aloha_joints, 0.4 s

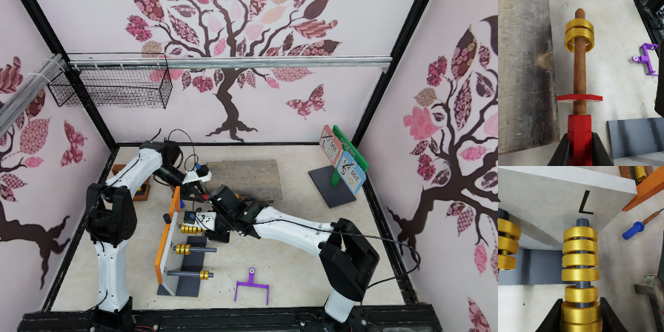R joints 52 98 70 -22 -13 -34, 250 74 134, 21 63 -75, 97 -7 21, 36. L joints -12 126 110 -81 47 84, 370 101 133, -23 -70 -68, -97 13 20, 20. Camera -124 -51 889, 64 -2 -77, -2 -100 0
[-0.211, 2.206, 1.923, -1.413, 0.826, 1.467, 0.21, 0.915, 1.715, 1.220, -0.386, -0.232, -0.595, 0.38]

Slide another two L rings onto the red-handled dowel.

[-0.211, 2.206, 1.923, -1.413, 0.826, 1.467, 0.00, 0.893, 1.670, 1.196, -0.421, -0.248, -0.611, 0.31]
